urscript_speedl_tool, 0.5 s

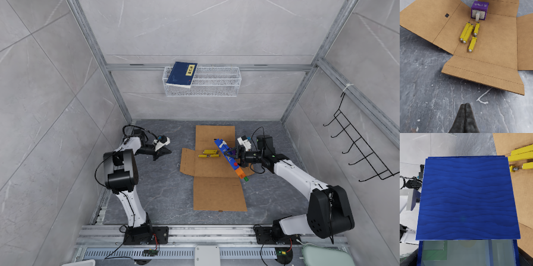R 151 703 427, -89 40 24, 42 90 8, 84. L -169 787 509, 83 52 20, 25 -2 -97, 0. Camera 889, 1 77 64, 100 -1 0

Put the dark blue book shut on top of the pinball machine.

speedl(in_tool([0.014, 0.030, 0.054, -0.17, -0.17, -0.68]), a=5) # right
rq_move(64) # right
speedl(in_tool([0.001, 0.000, 0.000, 0.00, 0.00, 0.00]), a=5) # left
rq_move(255) # left
